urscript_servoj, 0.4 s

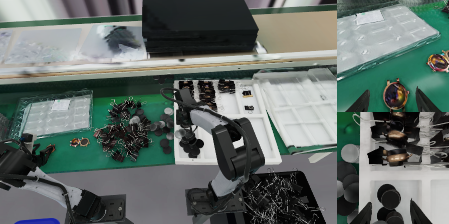R joints 17 91 53 -26 11 19, 352 -150 75, 46 -4 -88, -7 -100 1, 50. L joints 66 116 62 -29 59 83, 272 490 42, 80 -29 -52, -34 -94 -1, 61. Camera -143 -45 877, 56 -3 -83, -7 -100 -2
servoj([0.3049, 1.5958, 0.9183, -0.4503, 0.1865, 0.3340]) # right
rq_move(117) # right
servoj([1.1545, 2.0302, 1.0758, -0.5019, 1.0297, 1.4471]) # left
rq_move(85) # left

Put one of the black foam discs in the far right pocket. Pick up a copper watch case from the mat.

servoj([0.3040, 1.5994, 0.9079, -0.4334, 0.1847, 0.3342]) # right
rq_move(121) # right
servoj([1.1593, 2.0515, 1.0626, -0.4950, 1.0609, 1.4501]) # left
rq_move(87) # left
